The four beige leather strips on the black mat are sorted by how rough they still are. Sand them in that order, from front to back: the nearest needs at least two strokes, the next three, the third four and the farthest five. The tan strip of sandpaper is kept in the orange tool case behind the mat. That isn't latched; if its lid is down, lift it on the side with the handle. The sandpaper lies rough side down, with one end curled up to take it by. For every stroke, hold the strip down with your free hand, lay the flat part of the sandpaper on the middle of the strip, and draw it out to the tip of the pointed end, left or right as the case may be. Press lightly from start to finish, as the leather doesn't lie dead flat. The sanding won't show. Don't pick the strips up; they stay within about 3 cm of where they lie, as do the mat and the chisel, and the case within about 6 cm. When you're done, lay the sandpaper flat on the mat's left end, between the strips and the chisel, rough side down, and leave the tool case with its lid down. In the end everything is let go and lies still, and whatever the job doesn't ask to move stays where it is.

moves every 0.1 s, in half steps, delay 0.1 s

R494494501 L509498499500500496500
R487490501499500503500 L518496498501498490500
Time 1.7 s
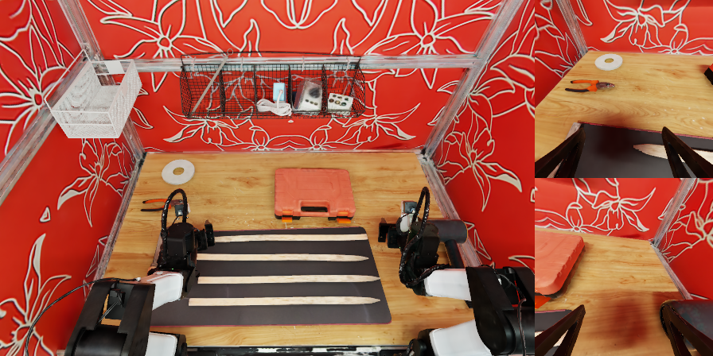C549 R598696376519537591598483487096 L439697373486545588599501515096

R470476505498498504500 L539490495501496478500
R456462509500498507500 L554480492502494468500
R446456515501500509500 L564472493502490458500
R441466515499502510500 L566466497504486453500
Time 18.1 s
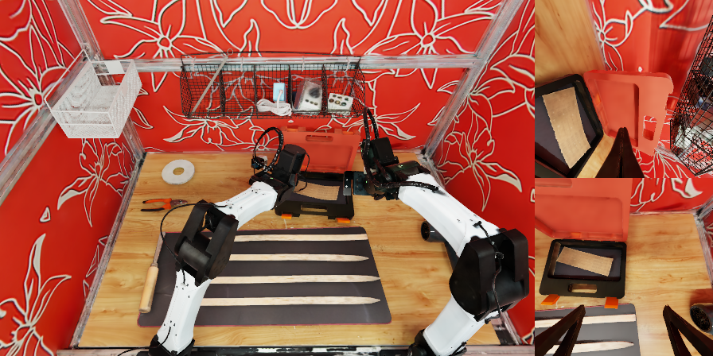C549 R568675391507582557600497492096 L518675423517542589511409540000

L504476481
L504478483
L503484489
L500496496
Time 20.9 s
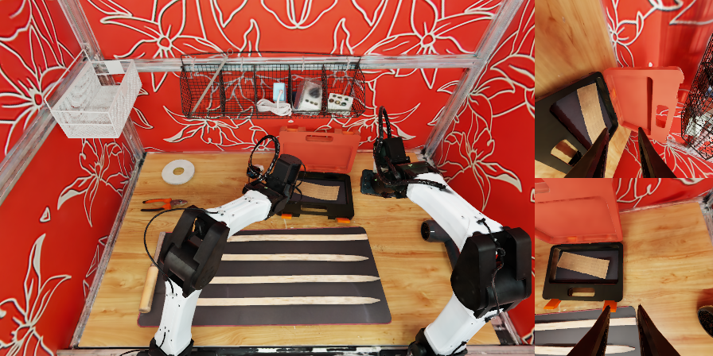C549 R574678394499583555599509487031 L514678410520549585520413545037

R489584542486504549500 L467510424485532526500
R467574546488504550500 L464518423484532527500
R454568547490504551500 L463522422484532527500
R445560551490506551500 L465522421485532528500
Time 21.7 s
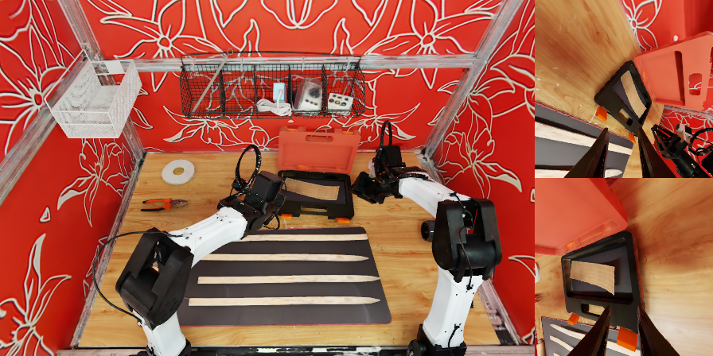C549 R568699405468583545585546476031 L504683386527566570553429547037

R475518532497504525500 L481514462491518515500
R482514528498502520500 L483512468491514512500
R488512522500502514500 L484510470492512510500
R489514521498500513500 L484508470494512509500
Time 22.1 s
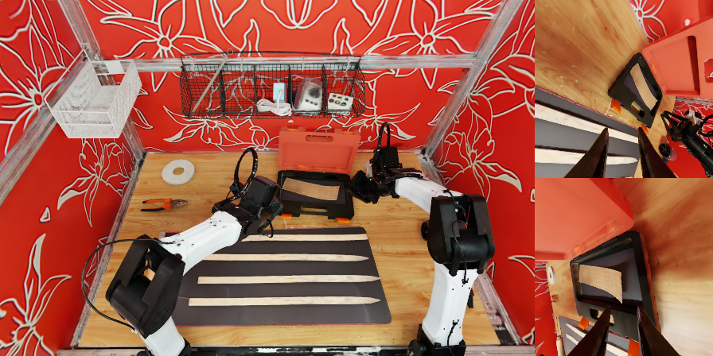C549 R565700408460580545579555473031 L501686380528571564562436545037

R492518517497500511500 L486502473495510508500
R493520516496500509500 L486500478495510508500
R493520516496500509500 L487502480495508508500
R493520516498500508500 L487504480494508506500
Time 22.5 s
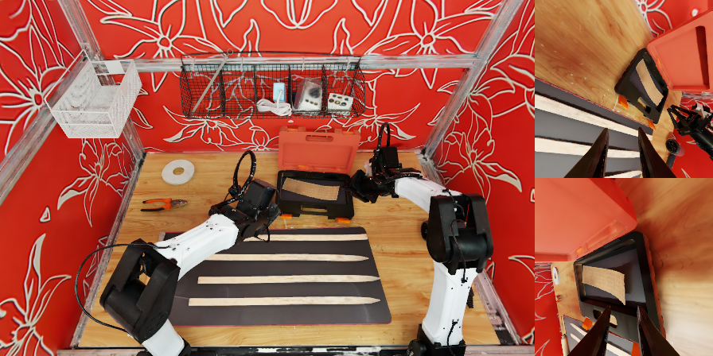C549 R564701409458579545578557473031 L499687377527574562566439544037

R493520516498500508500 L486504478494508506500
R495518515497500507500 L489502483496506505500
R496518512497500507500 L493498488497504502500
R497518511496500505500 L494498494
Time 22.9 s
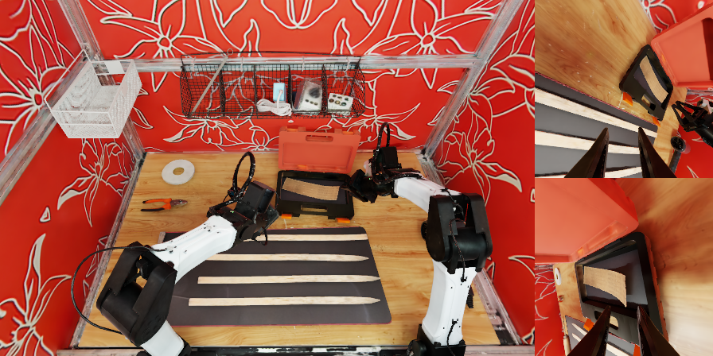C549 R563701409457578546577558472031 L498687374527576560569441543037

R497516511 L495498496
R497518511 L495498496
R498516508 L495496496
R499510503 L495496496
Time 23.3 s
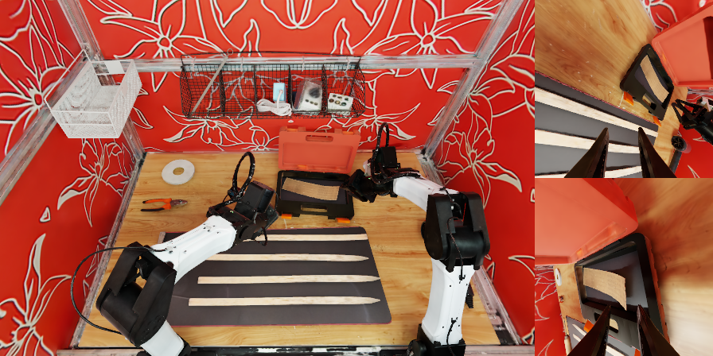C549 R563702410457578545576559472031 L498688374527576559569442543037

L498496497
R499496503
R499496503
hold
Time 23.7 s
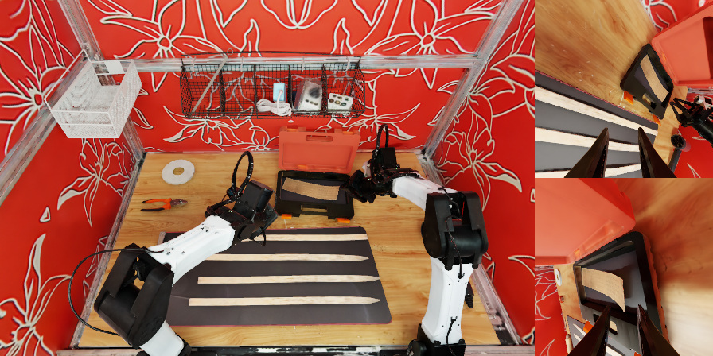C549 R563703411456578544575559471031 L498687374528576559569442543037

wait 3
R497506499
R493512500500498500500
R487522501
R479534501
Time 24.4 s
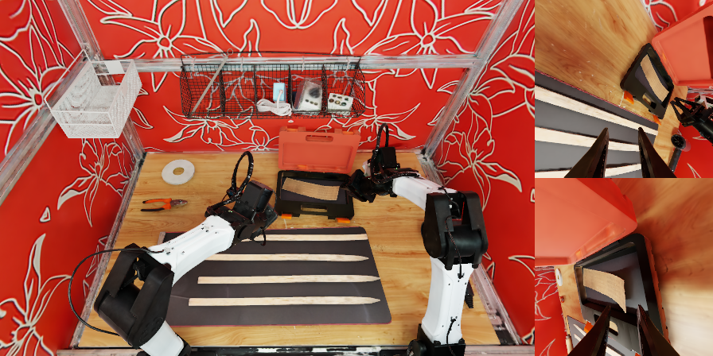C549 R563703411456578545575560472031 L498687374528576559569442543037

R474538500501496502500
R471540499
R465536496501496509500
R462532495502496515500
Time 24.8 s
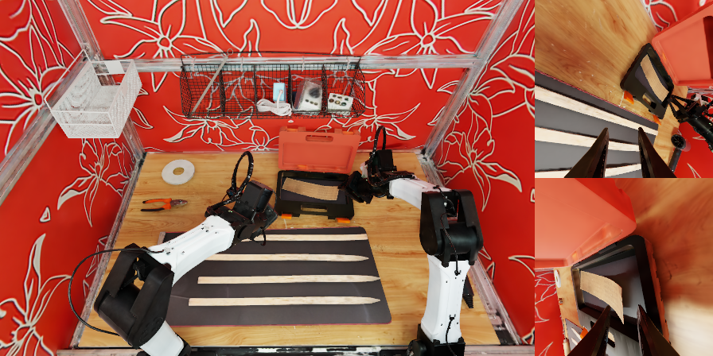C549 R561707413455576546575561473031 L498687374528576559569442543037

R465528496504498521500
R464522499506498525500
R468516498507498522500
R471512499506498517500
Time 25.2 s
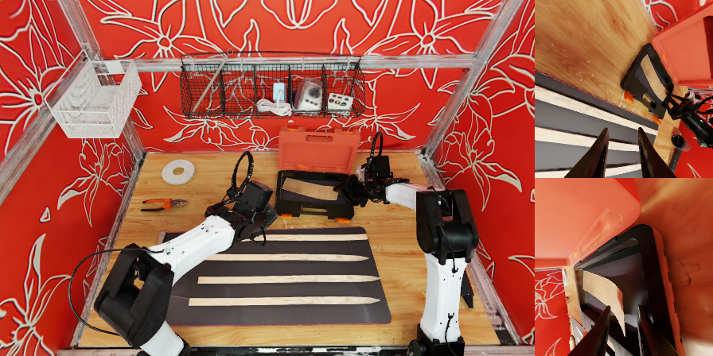C549 R558710414448571548569568474031 L498687374528576559569442543037

R478506495508498524492
R484502493509498530492
R485500491509496534495
R488494496509498534500
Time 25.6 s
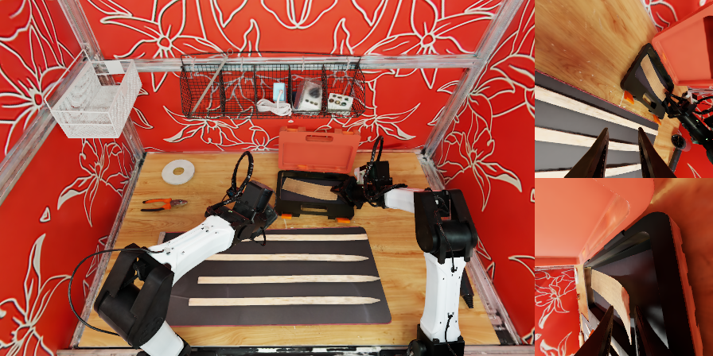C549 R555710414440562550560576477023 L498687374528576559569442543037

R491490496511498533500
R490488495511498533500
R490490495509498525477
R491494494506498517478
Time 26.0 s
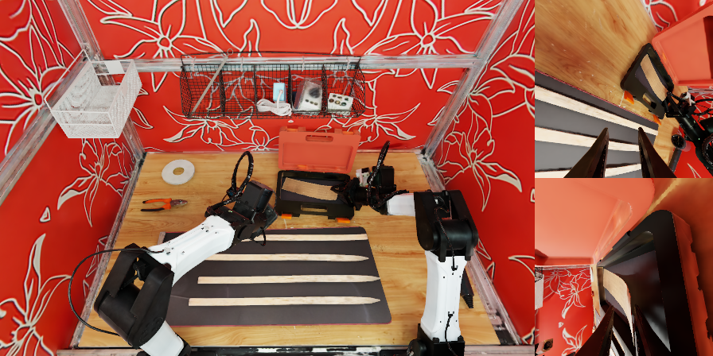C549 R554709414431549553547586481015 L498687374528576559569442543037

R492496495504498510493
R493506488500498507500
R494506487499498506500
R495500489500498507500
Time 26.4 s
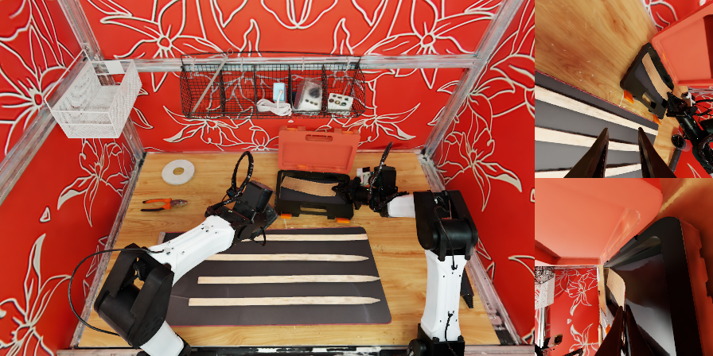C549 R554707415429544555543589483001 L498687374528576559569442543037

R496492490501496506500
R497486492503496508500
R503476489503496508500
R506466487504496510500
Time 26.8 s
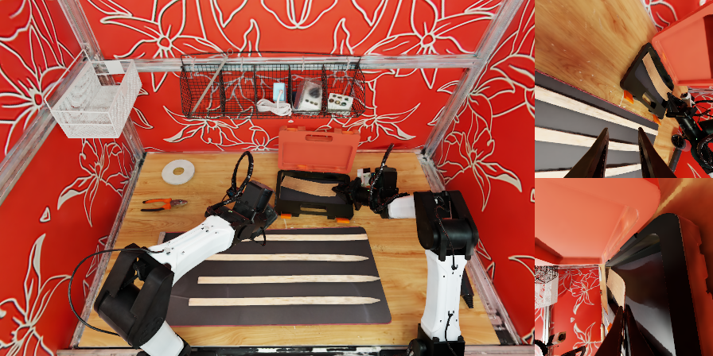C549 R554706414428542555540590484001 L498687374528576559569442543037

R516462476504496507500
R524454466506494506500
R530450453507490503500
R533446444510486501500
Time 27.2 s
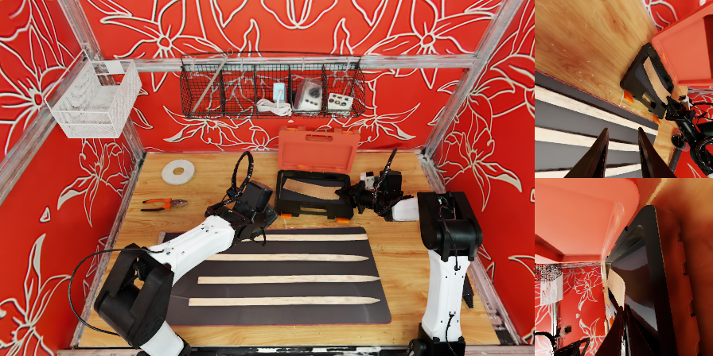C549 R557706411425541552536591481001 L498687374528576559569442543037

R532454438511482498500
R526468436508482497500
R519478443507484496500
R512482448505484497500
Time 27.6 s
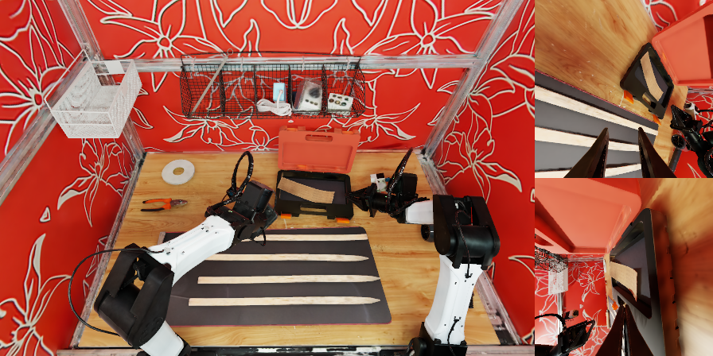C549 R563702403422539550536592485000 L498687374528576559569442543037

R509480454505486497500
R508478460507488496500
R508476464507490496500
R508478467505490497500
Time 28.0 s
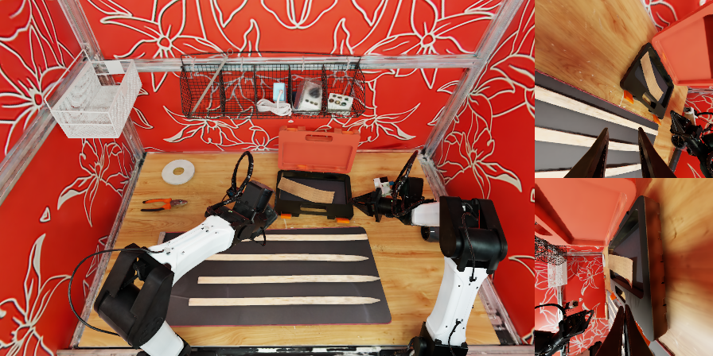C549 R566702398421540546538592486000 L498687374528576559569442543037

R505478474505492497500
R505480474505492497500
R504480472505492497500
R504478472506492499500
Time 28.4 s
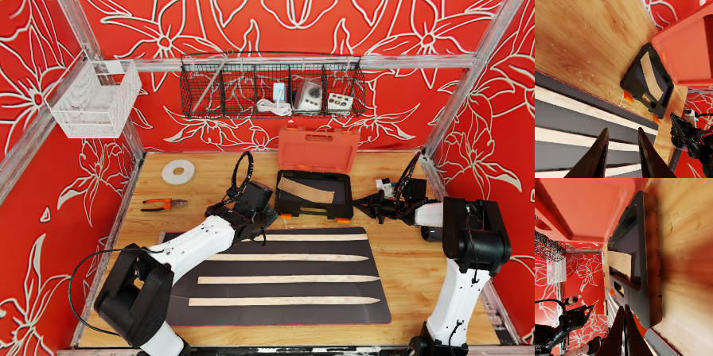C549 R567702396420540544539591487000 L498687374528576559569442543037

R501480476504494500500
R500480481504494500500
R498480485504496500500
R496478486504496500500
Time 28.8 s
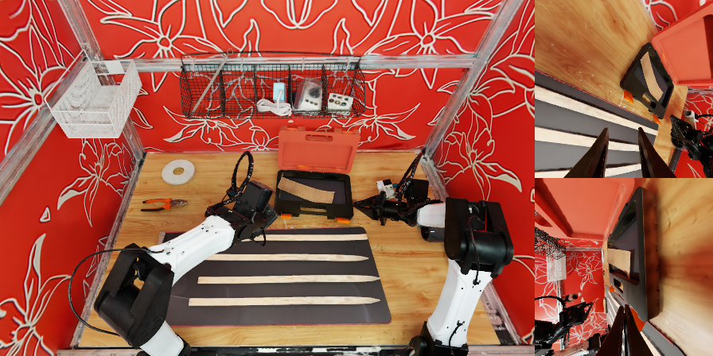C549 R568702394419540543539591488000 L498687374528576559569442543037

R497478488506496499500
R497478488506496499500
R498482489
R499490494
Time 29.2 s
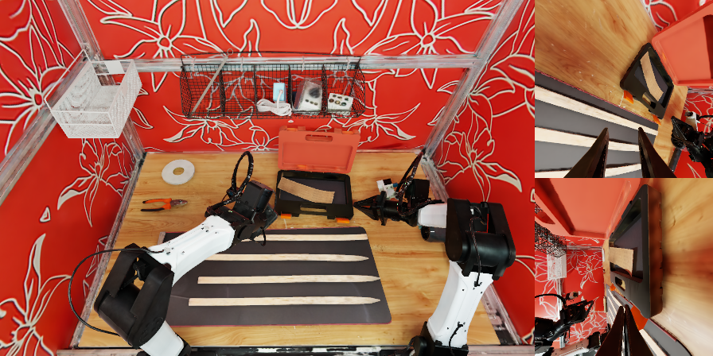C549 R568700393419540543539591490000 L498687374528576559569442543037

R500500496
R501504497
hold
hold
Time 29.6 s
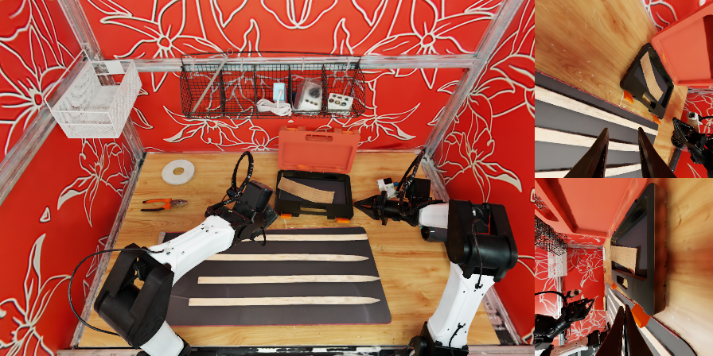C549 R568699393419540542540591491000 L498687374528576559569442543037

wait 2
R495498503503498498540
R490496506506494494540
R475492513514486489540
R464486522522480482539
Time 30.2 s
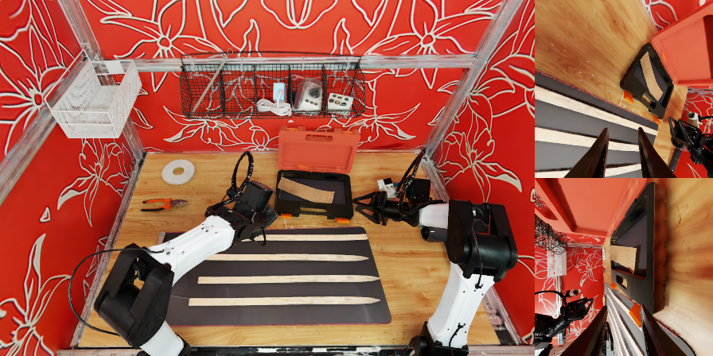C549 R568699392418540542541591492043 L498687374528576559569442543037

R452480530530474477532
R445488529532470473513
R446498527531470471500
R449508527530472469500
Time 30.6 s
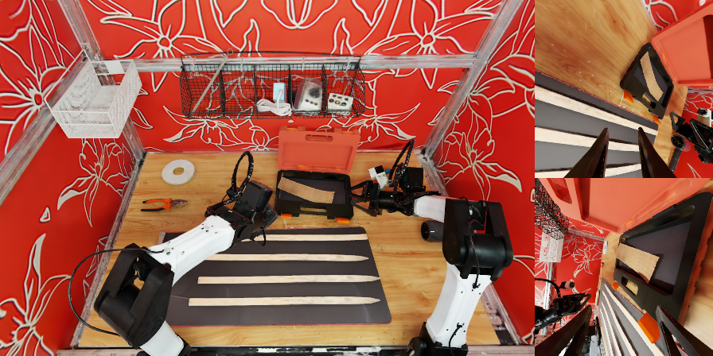C549 R561693396417540538548587514078 L498687374528576559569442543037

R449520527529472468500
R449528527528472466500
R450534529528470466500
R451540531528470466500
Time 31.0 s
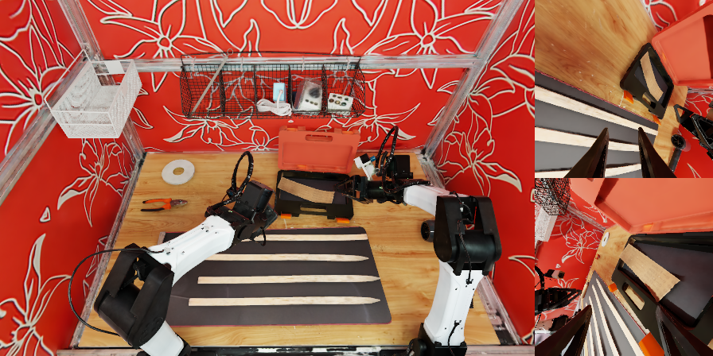C549 R553690400417545533555575537078 L498687374528576559569442543037

R452548530528470466500
R452552530528470466500
R452554530528470466500
R454552531531470467500
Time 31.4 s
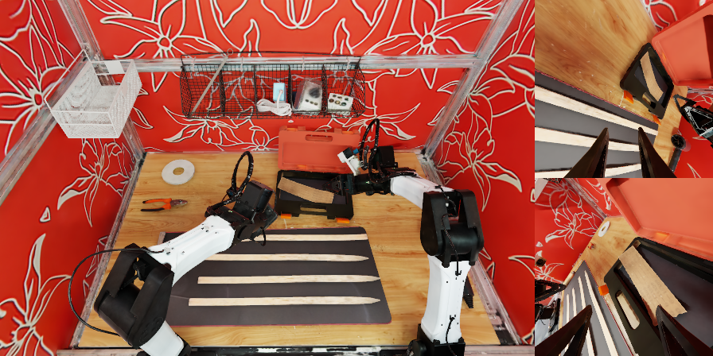C549 R545692405419551528557558558078 L498687374528576559569442543037

R454550531531470467500
R452552530531470467500
R452552530530470465500
R452554530530470465500
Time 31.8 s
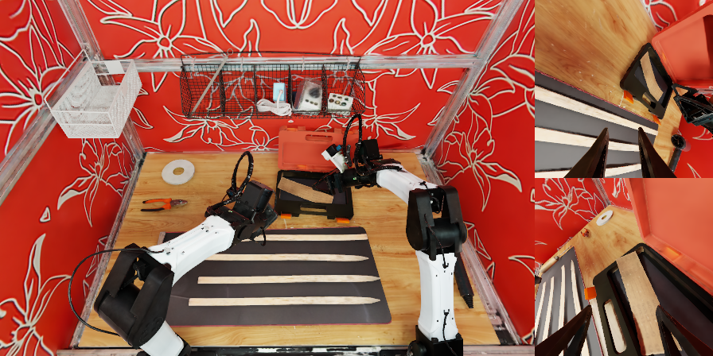C549 R538695411422557526553538576078 L498687374528576559569442543037

R456554527528472466500
R460554523523474469500
R470552516518480472500
R475550513513484475500
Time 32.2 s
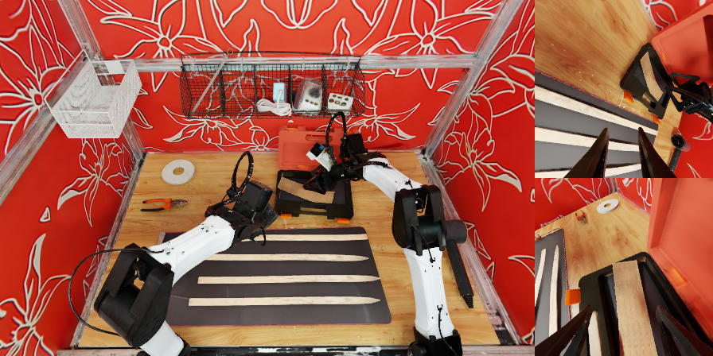C549 R531697416426562525544517588078 L498687374528576559569442543037

R480548510510486478500
R480546510507488481500
R481546507506490482500
R482546504504492483500
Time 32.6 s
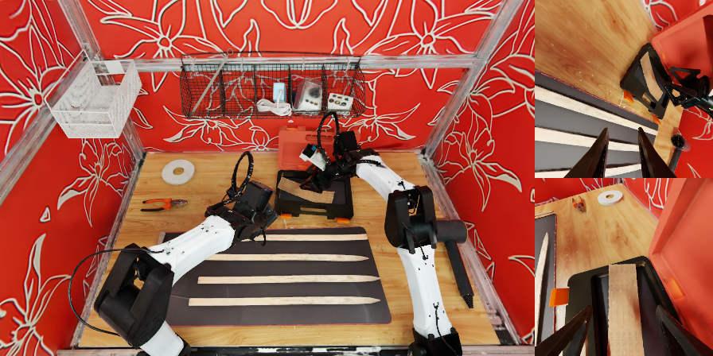C549 R529699418429565525538506592078 L498687374528576559569442543037

R480544505505492485500
R478542507505492485500
R482542504502494487500
R487540501498496489500
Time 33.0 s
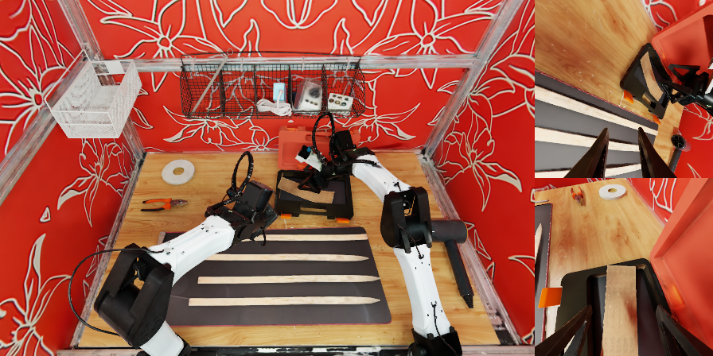C549 R527700419430567526534499594078 L498687374528576559569442543037

R491540496495498492500
R493540497494500494500
R492538498494500494500
R493538500494502494500
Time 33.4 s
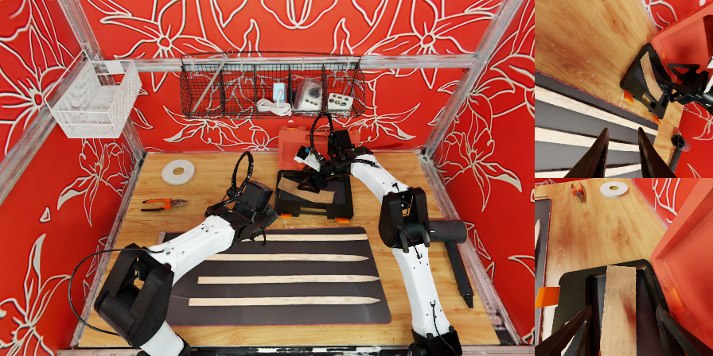C549 R526700420431568525533498594078 L498687374528576559569442543037

R492532498494500494500
R493520497
R497504499
R501494502
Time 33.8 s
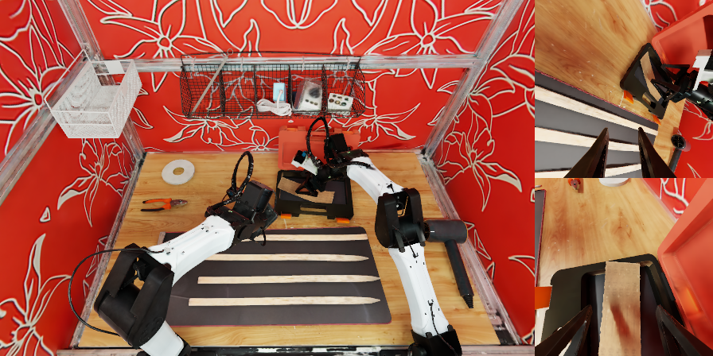C549 R525706419433570523532500595078 L498687374528576559569442543037

R501494502
R501494502
R501494502
R501496502
R501496502
R501496502
R501496502
R501496502
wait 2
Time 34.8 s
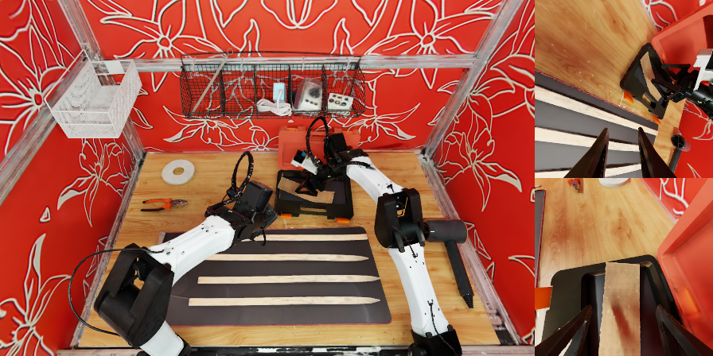C549 R525705419433570523532499595078 L498687374528576559569442543037

hold
R496506500501502502500
R489514502
R483524503500504500500
R479530504
R475538501499506498500
R478540499
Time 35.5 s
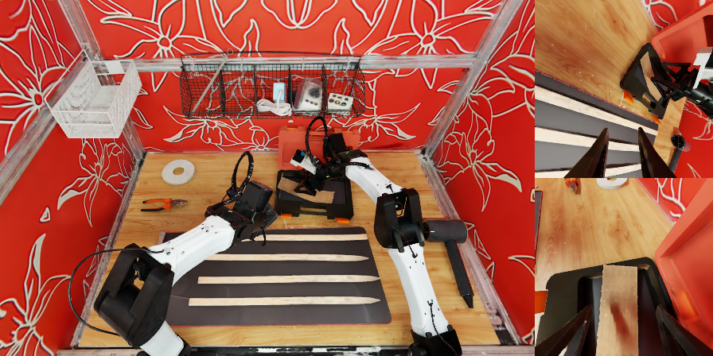C549 R524705421433570526533498594078 L498687374528576559569442543037

R485544498496504500492
R488544500496504500492
R490548499494504499495
R489550497494502499500
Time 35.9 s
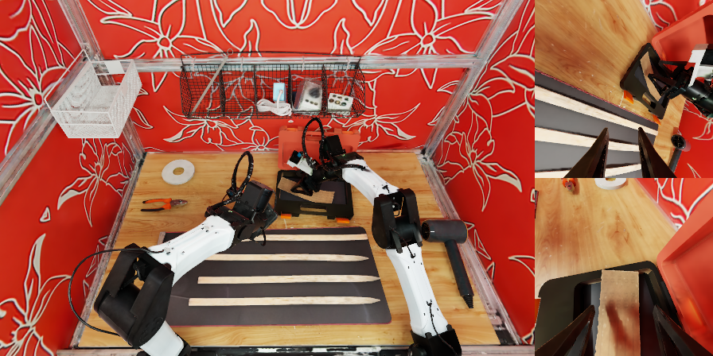C549 R522707421433569527535497594071 L498687374528576559569442543037

R490548495494502499500
R488544496
R490538495
R492534495
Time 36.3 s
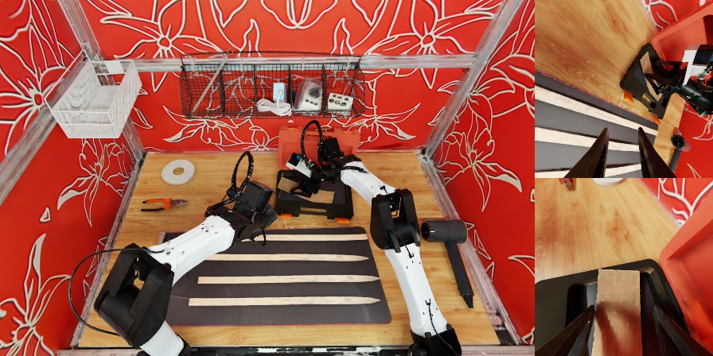C549 R521710421433569527535497594071 L498687374528576559569442543037

R494532494
R496532493493502497500
R496532493493502497500
R496532493493502497500
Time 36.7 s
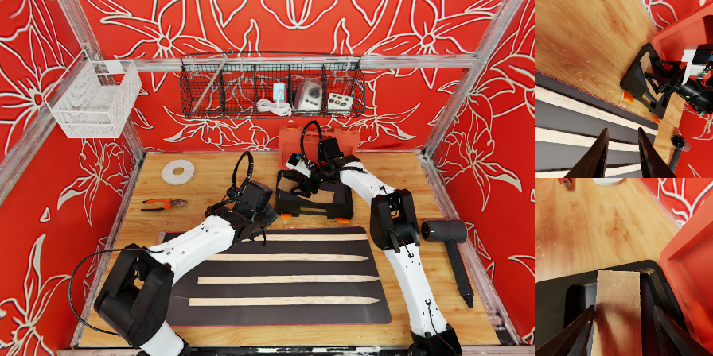C549 R521710422433569527535497594071 L498687374528576559569442543037

R496526493
R496526493
R496524493
R496524493
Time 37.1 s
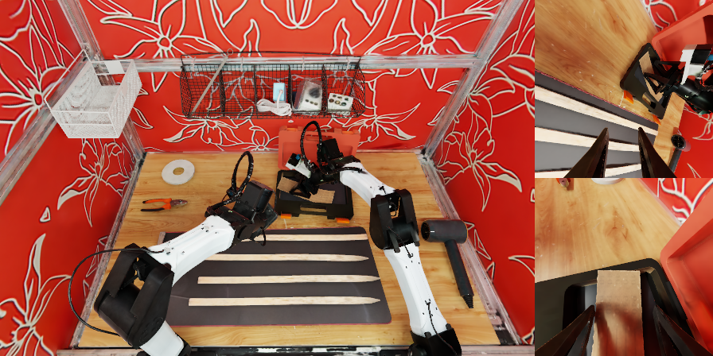C549 R520711422433569527536499593071 L498687374528576559569442543037

R502506487
R507490481
R507490481498500497513
R507490481498500497513
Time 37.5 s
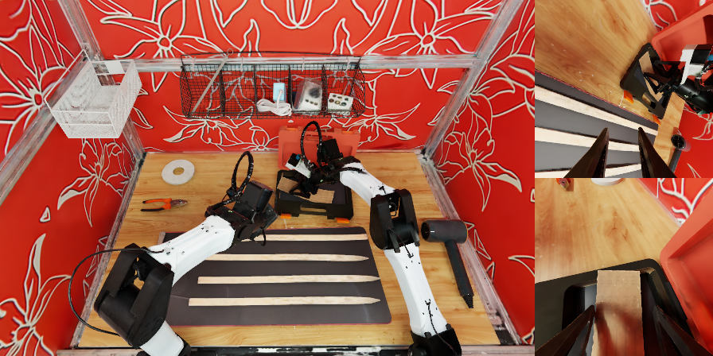C549 R520711422433568528536498593073 L498687374528576559569442543037

R506492482495498496508
R504474491
R504468495
R504468495
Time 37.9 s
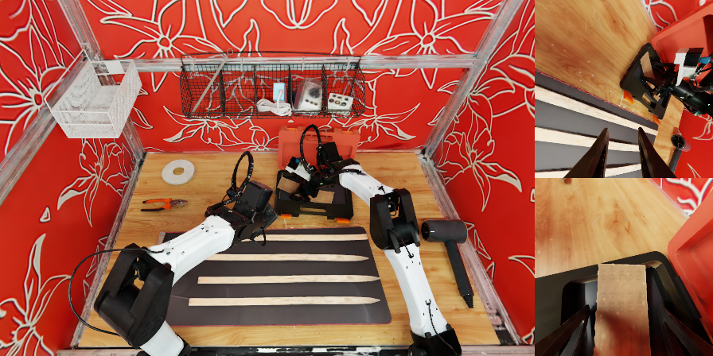C549 R521714420434570526537500593083 L498687374528576559569442543037

R501472497
R497478499
R497484502
R493490504
